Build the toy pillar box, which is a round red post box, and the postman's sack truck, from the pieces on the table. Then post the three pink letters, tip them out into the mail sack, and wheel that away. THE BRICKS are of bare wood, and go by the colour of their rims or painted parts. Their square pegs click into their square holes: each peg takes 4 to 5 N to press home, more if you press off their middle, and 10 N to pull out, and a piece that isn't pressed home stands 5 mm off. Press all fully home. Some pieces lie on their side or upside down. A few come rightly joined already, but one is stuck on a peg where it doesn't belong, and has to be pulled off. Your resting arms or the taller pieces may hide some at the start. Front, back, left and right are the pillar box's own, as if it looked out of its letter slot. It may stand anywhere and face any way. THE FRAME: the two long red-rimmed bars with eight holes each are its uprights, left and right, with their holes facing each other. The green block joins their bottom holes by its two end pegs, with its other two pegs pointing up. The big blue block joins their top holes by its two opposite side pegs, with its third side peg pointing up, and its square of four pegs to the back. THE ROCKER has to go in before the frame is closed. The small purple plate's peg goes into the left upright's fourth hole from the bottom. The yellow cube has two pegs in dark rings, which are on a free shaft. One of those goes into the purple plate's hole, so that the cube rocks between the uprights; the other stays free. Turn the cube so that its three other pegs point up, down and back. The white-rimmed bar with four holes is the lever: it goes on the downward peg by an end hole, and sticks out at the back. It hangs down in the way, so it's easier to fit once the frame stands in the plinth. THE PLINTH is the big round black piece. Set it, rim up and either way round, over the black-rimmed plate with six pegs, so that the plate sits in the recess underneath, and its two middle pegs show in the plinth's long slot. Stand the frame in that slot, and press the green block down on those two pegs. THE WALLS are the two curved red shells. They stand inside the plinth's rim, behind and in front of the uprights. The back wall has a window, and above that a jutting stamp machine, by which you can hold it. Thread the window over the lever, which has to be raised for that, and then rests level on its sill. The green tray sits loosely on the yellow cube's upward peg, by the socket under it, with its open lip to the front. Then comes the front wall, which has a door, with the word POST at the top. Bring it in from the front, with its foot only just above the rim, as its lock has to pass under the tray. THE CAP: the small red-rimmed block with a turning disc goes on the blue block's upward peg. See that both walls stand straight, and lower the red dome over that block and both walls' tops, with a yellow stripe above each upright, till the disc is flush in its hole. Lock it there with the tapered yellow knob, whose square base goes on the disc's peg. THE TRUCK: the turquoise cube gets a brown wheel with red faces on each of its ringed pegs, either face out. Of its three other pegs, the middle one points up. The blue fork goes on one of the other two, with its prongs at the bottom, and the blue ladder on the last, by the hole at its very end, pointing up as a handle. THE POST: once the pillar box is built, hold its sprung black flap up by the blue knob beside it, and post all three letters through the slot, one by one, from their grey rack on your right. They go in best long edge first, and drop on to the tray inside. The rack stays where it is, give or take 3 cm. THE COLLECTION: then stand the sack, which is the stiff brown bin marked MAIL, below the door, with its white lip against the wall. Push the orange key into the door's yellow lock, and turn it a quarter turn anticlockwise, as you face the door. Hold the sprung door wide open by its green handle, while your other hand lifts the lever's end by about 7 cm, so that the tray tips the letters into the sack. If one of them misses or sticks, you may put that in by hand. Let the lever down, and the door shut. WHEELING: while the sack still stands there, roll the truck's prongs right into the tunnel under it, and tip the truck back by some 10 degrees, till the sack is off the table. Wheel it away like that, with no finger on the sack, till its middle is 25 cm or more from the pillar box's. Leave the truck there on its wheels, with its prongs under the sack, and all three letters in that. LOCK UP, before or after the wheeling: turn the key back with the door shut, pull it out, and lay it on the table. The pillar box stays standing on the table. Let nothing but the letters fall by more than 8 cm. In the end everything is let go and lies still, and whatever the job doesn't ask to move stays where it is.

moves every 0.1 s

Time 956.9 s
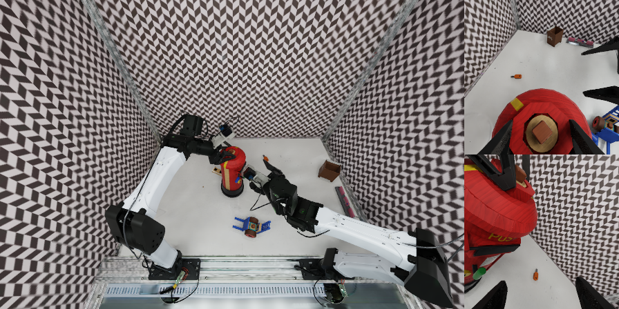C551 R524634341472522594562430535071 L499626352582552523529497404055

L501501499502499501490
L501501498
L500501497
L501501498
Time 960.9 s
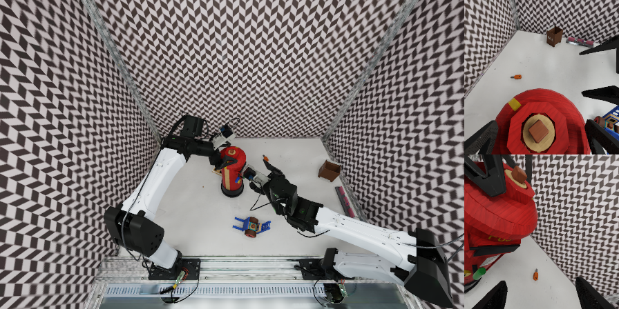C551 R524634341472522594562430535071 L499626351582552524529498404090

L486492498
L484490496
L483488494
L481486492
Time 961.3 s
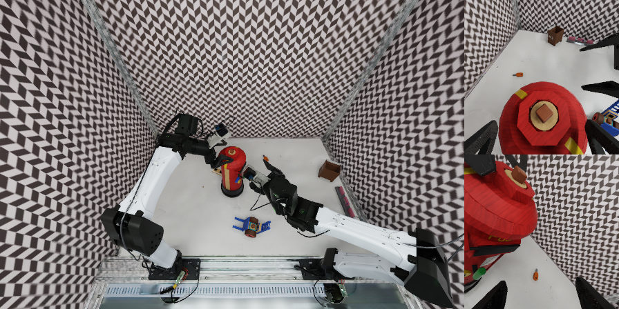C551 R524634341472522594562430535071 L495625351582552524529498404090

L479484491
L477480494500499501500
L476476497500498501500
L478472507498494503500
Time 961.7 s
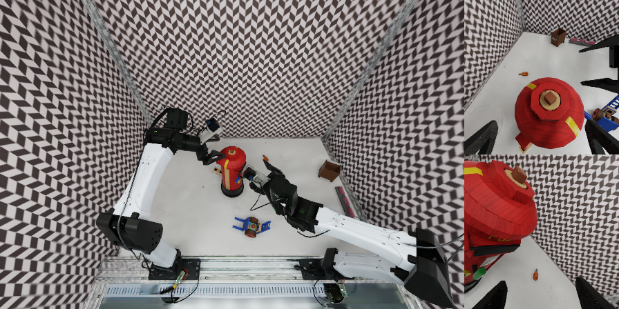C551 R524634341472522594562430535071 L488617351581551528531501405090

L479474515494491504500
L476487525490485506500
L470501532486479508500
L462525539483473510491
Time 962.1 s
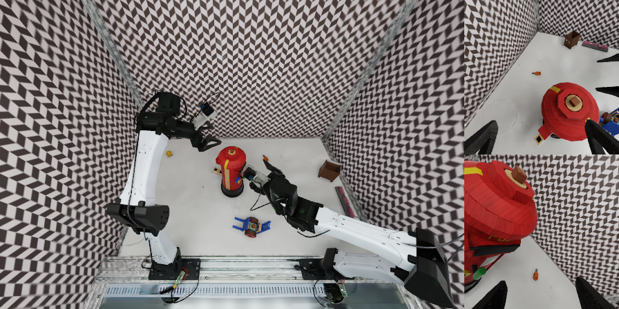C551 R524634341472522594562430535071 L482610361576554536543500410089

L456540546482469510491
L451550549483465510488
L447550552486463510493
L443548553490462509490
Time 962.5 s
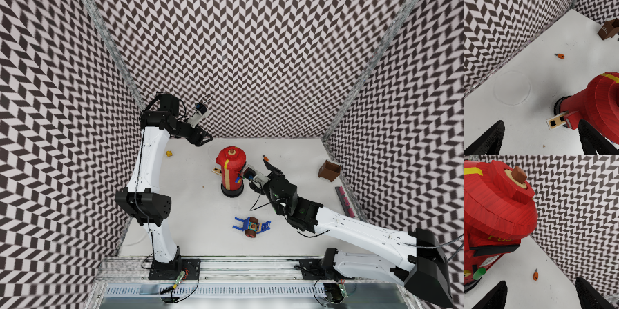C551 R524634341472522594562430535071 L469624375558567545568490427075

L440546554493461509494
L436544552495460508491
L434542551496460507493
L432541546498459507490
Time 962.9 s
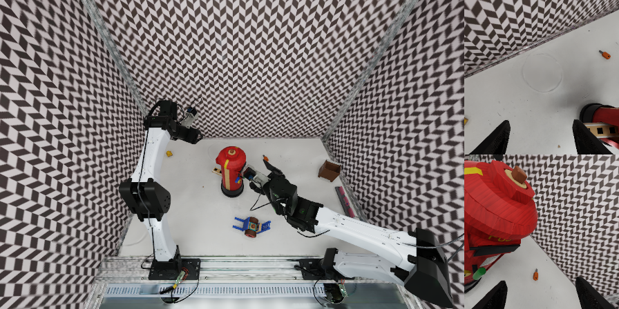C551 R524634341472522594562430535071 L453639389536575556589490456063

L430540542499459507494
L428539536500458506500
L427536533502458506500
L425535528503458506500
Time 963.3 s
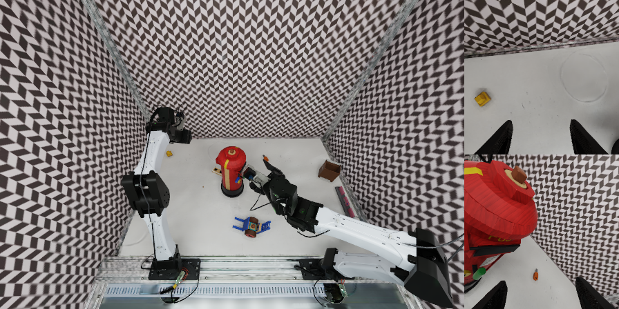C551 R524634341472522594562430535071 L434653398510579561599494491059

L425533524504458506500
L428532518506459506500
L431532514507461506500
L441534510507467505500
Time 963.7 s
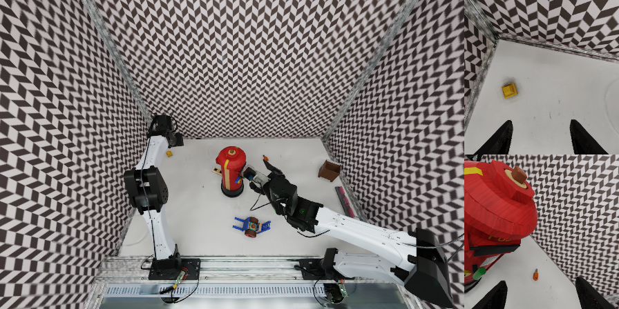C551 R524634341472522594562430535071 L416666402486578561597497525059

L450535510507472505500
L460534508506478505500
L467531506506481505500
L472526504506484505500
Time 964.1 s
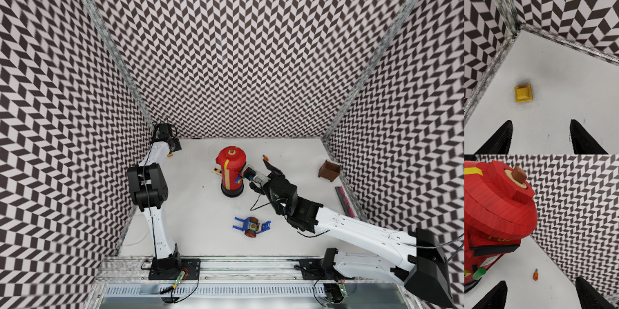C551 R524634341472522594562430535071 L408677404475577559591498541059

L473522503506486504500
L474518502505487504500
L475517501505488504500
L478515499504489504500
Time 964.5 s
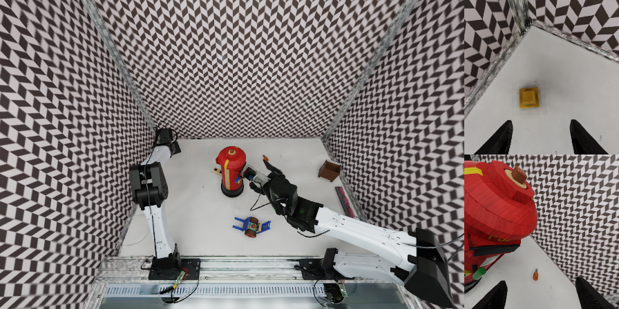C551 R524634341472522594562430535071 L404684404469575559588498548059

L480515498503490504500
L481512500502491504500
L481510502502492504500
L482509502501493503500
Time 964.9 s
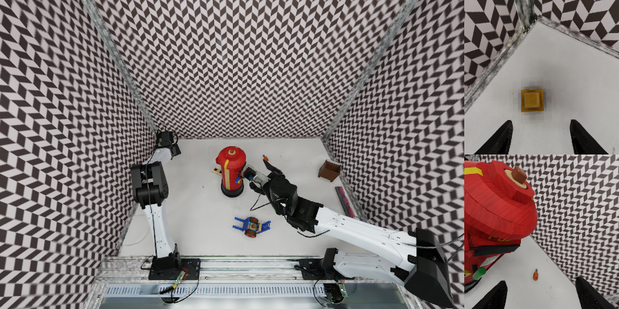C551 R524634341472522594562430535071 L402690404467574559586498551059

L483506503502494503500
L483502504502494503500
L484498506503495503500
L485497506503495503500
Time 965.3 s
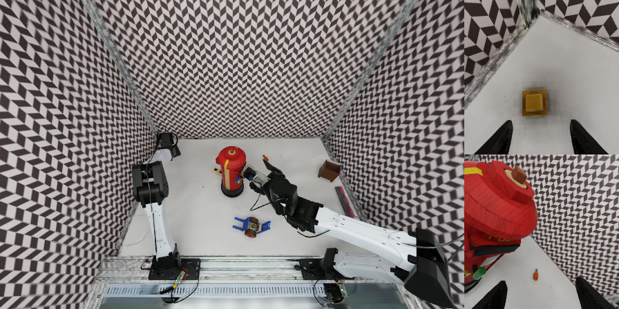C551 R524634341472522594562430535071 L401693405466574558585498552059

L485497506503495503500
L487497504502495503500
L487496503502495503500
L488495502502495503500
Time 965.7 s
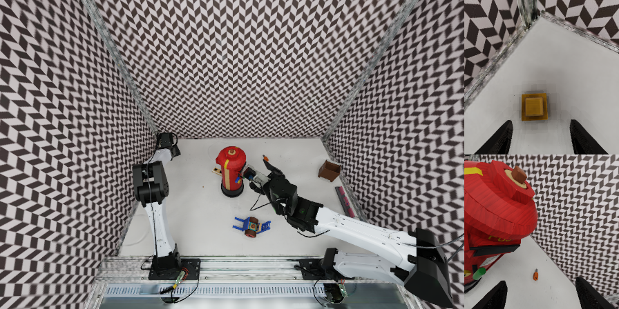C551 R524634341472522594562430535071 L400693406466574558585498552059

L488495502502495503500
L488495501502495503500
L488495501502495503500
L488496501502495503500
L488496501502495503500
L488495501502495503500
L488496501502495503500
L488496501502495503500
L488496501502495503500
L488496501502495503500
L488496501502495503500
L489496501501496503500
L492497500501497502500
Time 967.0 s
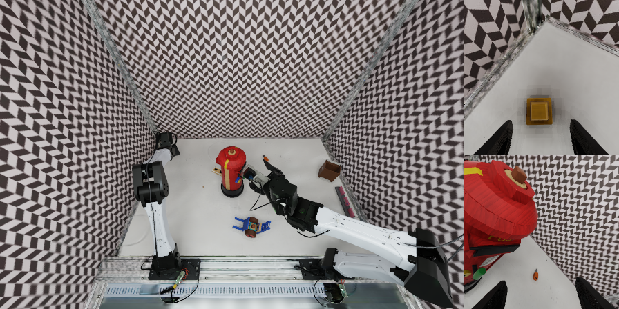C551 R524634341472522594562430535071 L398692406463572558584499555059

L495497500
L498498500
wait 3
L499501501
L499503503
L497507505
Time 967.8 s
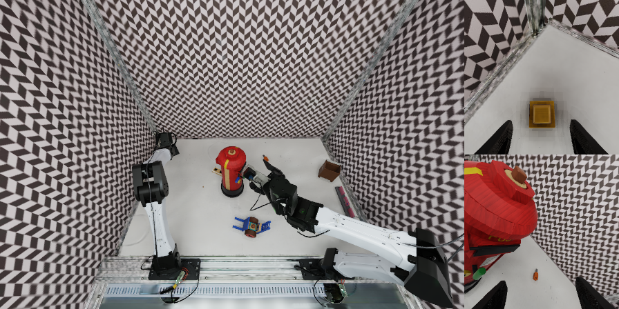C551 R524634341472522594562430535071 L397692406462572558583499555059

L496510506499500500500
L496511507
L495510506
L497507504
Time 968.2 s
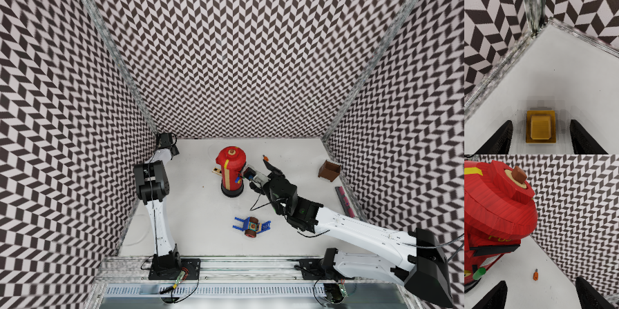C551 R524634341472522594562430535071 L396696409462572558583499556059

L497507503
L497506504
L498506502
L499506501
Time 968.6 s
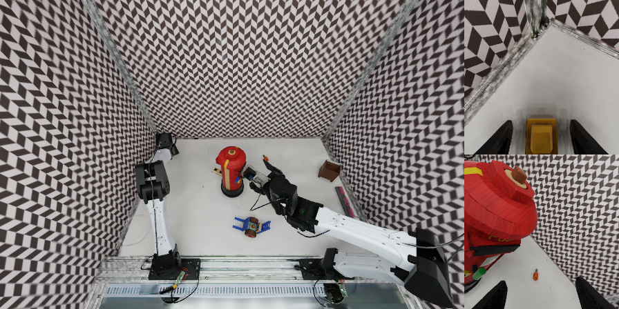C551 R524634341472522594562430535071 L394697410461572558583499556059

L500506501
L500506502
L500506501
L500506499
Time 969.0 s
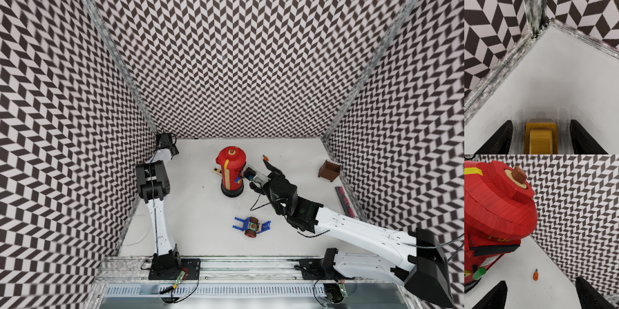C551 R524634341472522594562430535071 L394697411461571558583499556059

L501504499
L501503499
L501503499
L502503499
L502504499
L502503499
L502504498
L502504498
L502504498
L502504498
L502504498
L502504498
L502504498
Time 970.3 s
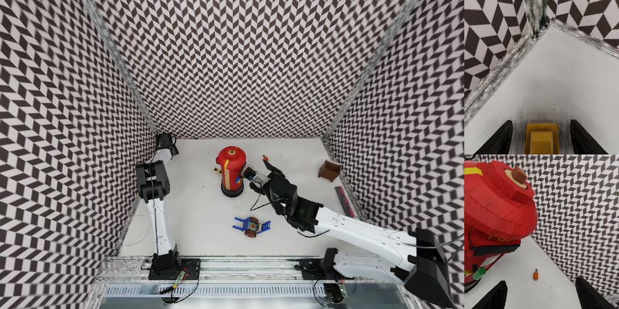C551 R524634341472522594562430535071 L394698411461571558583499556059

L502503499
L501503499
hold
hold
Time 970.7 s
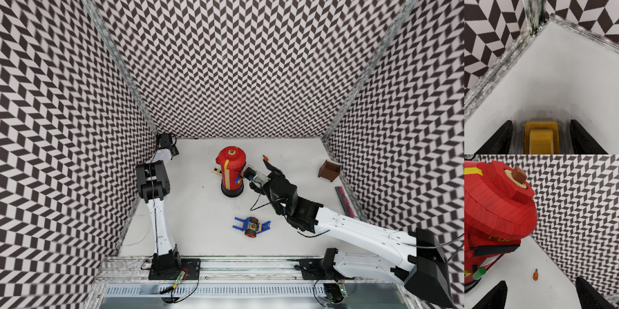C551 R524634341472522594562430535071 L394699411462572557583499556059

hold
L500499500500500500460
L500499500500499500460
L500499500500499500460
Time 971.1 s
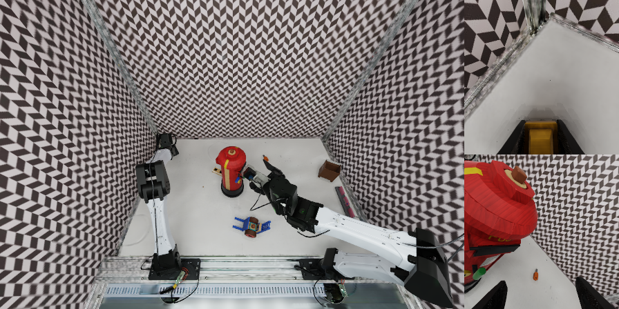C551 R524634341472522594562430535071 L394699411462573557583500556032

L500499501500499500469
L500499501501499500469
L500499501501499500469
hold
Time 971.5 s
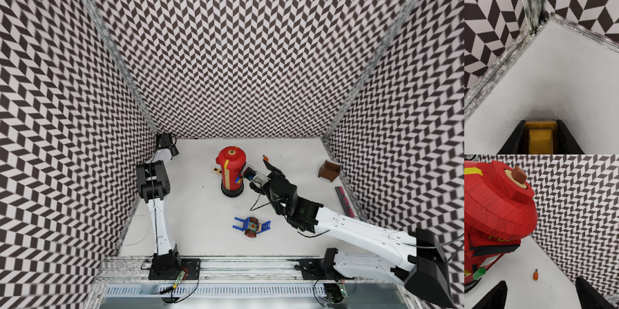C551 R524634341472522594562430535071 L394699411462573557583500556032

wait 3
L500496500
L500492500500500500490
L500487500
L500482500
L504479499498500500490
L507477498497501499490
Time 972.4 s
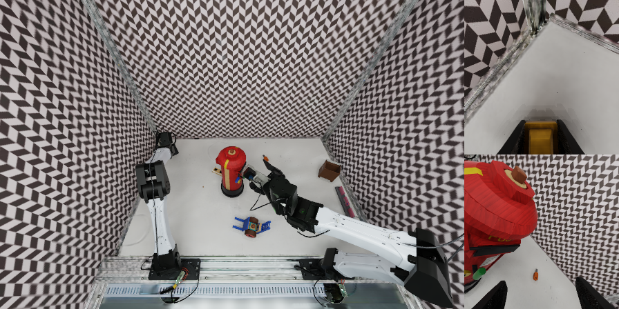C551 R524634341472522594562430535071 L394697411462574556583500556032

L510477493493501499490
L513480488490501498490
L516482480485500497490
L519484473481500497490
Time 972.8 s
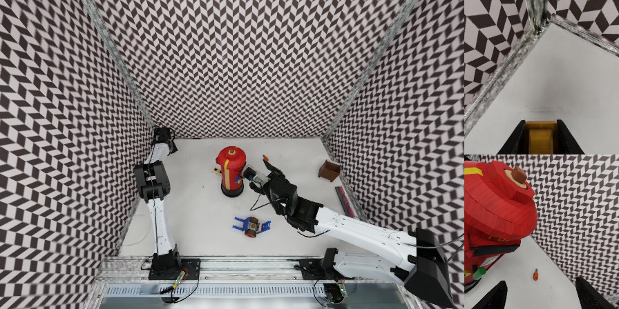C551 R524634341472522594562430535071 L395691409464579550583503556032

L526483461476500496490
L530486450470500496490
L538473455475505499490
L544459465482509502490
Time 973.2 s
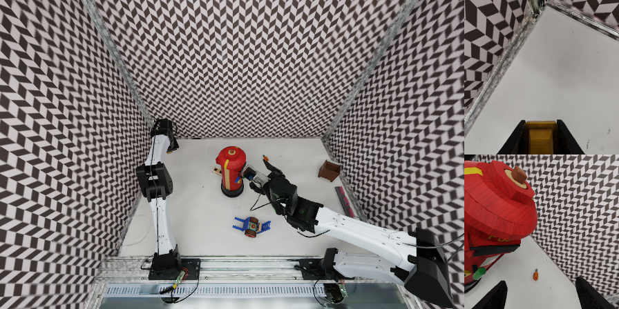C551 R524634341472522594562430535071 L402682403467587537584509553032

L550443484495514505490
L552424502508517508490
L551408511518518509490
L549393515525518510490
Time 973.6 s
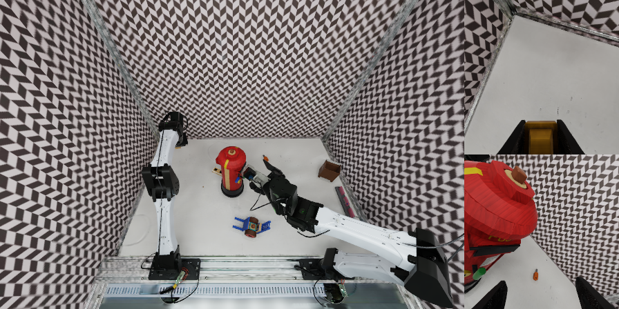C551 R524634341472522594562430535071 L420667403470585543592513538032

L546385514529518510490
L546385512531517510490
L547387505531516509490
L547389500530516509490
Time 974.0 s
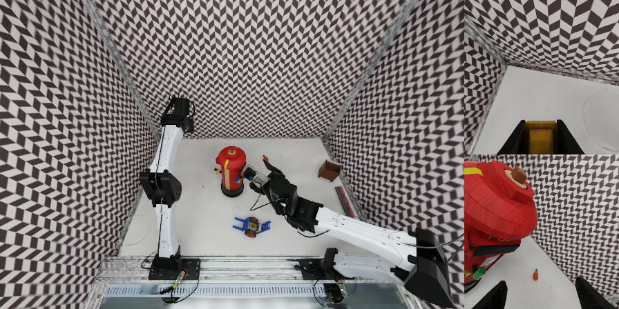C551 R524634341472522594562430535071 L435638407474567569596512524032

R500495498 L555403488524517506490
R501491495 L562416478519519504490
R502483491 L572438463510522501490
R504476488 L580453451502525498490
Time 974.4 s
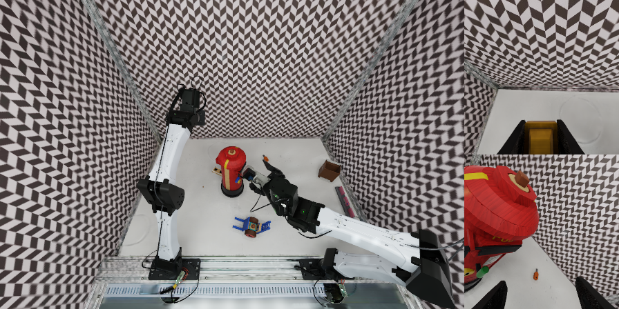C551 R523632339471522593561429535071 L456619402487556582599513506032

R508468484 L580468439496526497490
R512465481 L578479432491527497490
R509470479500499500500 L567485428489526497490
R506477479500496499500 L557487427489524497490
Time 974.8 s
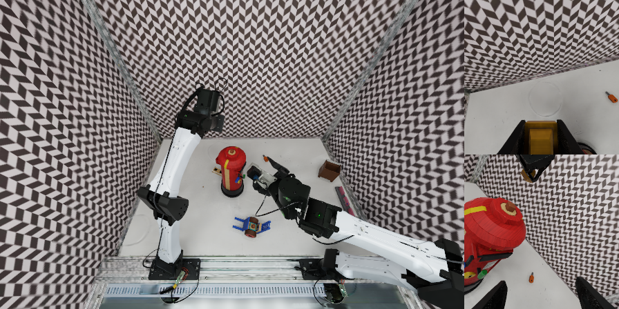C551 R525619333469519593563431535071 L481615385511563577597509479032

R496498488500492497500 L544486432491521497490
R487513496501489497500 L536486436492519498490
R481520500502487496500 L527488443493516498490
R479523500503487497500 L523491449493514499490
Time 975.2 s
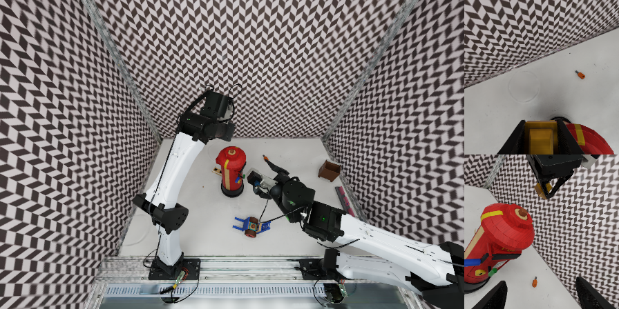C551 R522621330460519590558429540071 L493613370524569568592505462032

R480518501504488499500 L517491455495512499490
R481514501504489500500 L514490458496511499490
R484511501504490500500 L510487462498510498490
R486510500504491500500 L508487466498509498490
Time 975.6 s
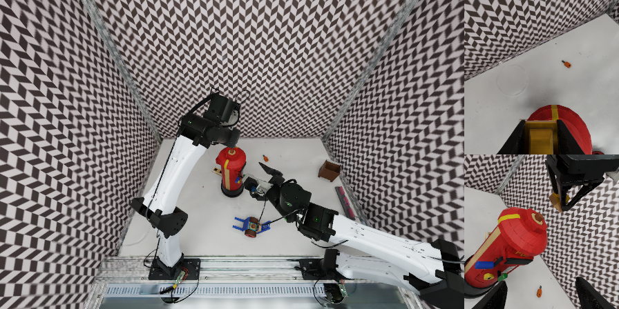C551 R518625330452516586553428544071 L498613361530572562589503454032

R489509500504492500500 L506491471499507498490
R490510500503493500500 L505494475499506499490
R492510501503494499500 L503496480500505499490
R492509501503495499500 L502494485502504498490
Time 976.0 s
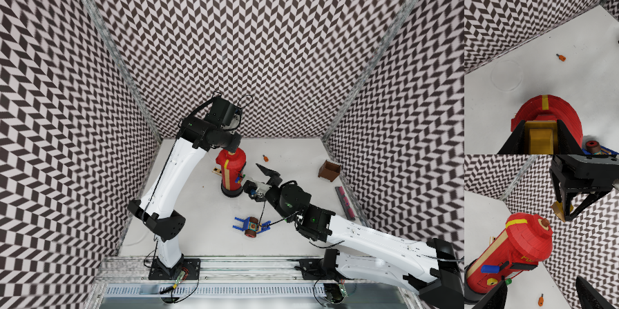C551 R515626329447513583551427545071 L499616357531575558587502450032

R494510501502496499500 L501494488503503497490
R494510501502496499500 L502491491504503496490
R496510501501497499500 L502488492505503496490
R496509501501497499500 L502486493505502496490
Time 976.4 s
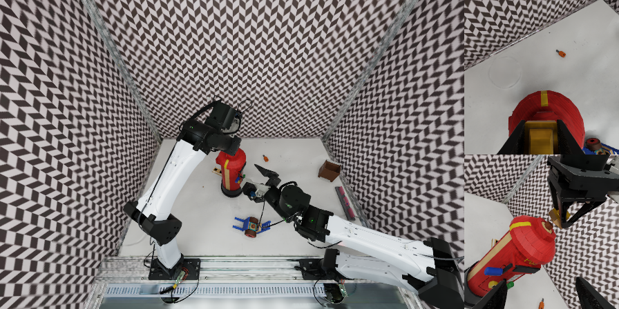C551 R514626329444512582550426545071 L499619356531576557587502450032

R497509502 L502485493505502496490
R498509502 L502484493505502496490
R498510502 L501484492504502496490
R499510502 L501484492504502497490
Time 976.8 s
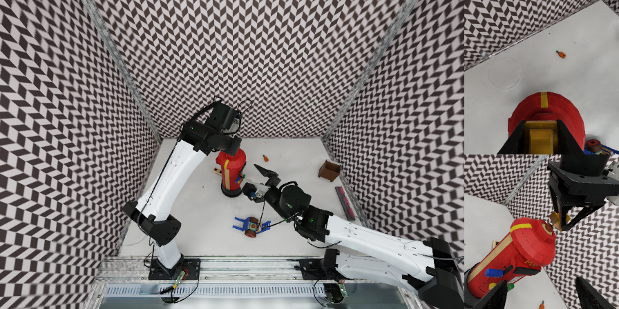C551 R514626328443511581550426545071 L499619356531576557587502450032

R499510502 L501484491504502497490
R499510502 L501484491504502497490
R499510503 L501484491504502497490
R499510503 L501484491504502497490
R499509502 L501484491504502497490
R499506501 L500486492504502497490
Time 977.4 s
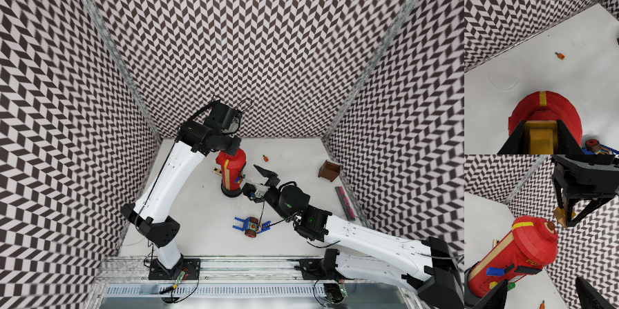C551 R514627329443512581549426545071 L499616355533574559586501450032

R499506501 L501491495502502498490
R499506501 L502498499
R499506501 L503502501
R499506501 L502503502
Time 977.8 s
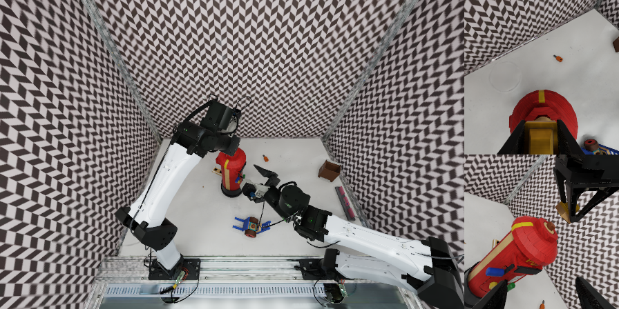C551 R514627329443511581549426545071 L499614353535573560586501449032

R499506501 L502503502
R499505501 L502502502
R500503501 L502502502
L502503502
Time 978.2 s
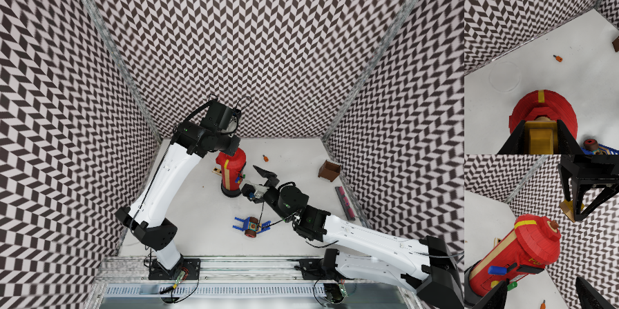C551 R513629329443512581548425546071 L499614353535573559586501449032

L502503502
L502503502
L502503502
L502502502
L502502502
L502503502
L501504502
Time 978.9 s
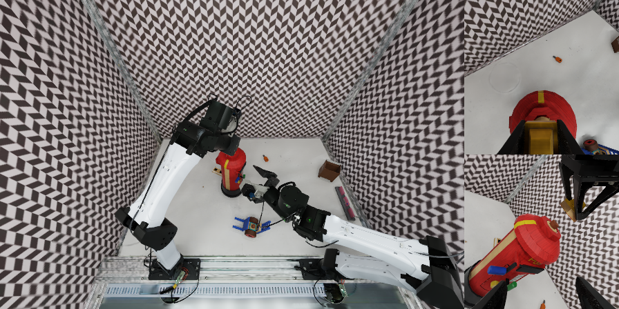C551 R513629329443512581548425545071 L499613353535572560586501448032

L501505502
L501505502
L501504501
L501503500500500500490
L501506500499500501490
L501509500
L501510500498499501490
L501511500
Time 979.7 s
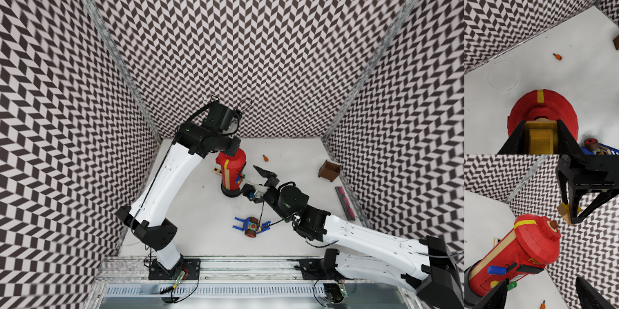C551 R513629329443512581548425545071 L500616354534574558586501448032

L501506500
L500505500500499501490
L500502500
L500502500500499500490
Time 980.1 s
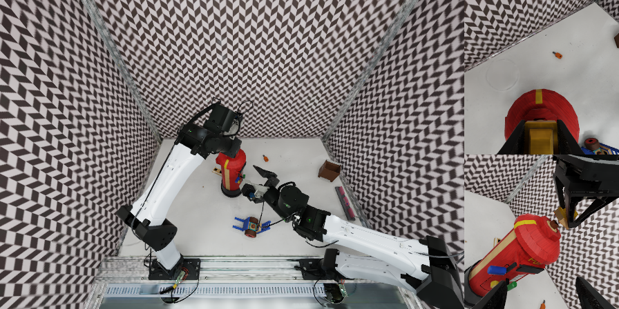C551 R513629329443512581548425545071 L500618354534574557585501448032

L499503499
L499502499
L499503499
hold
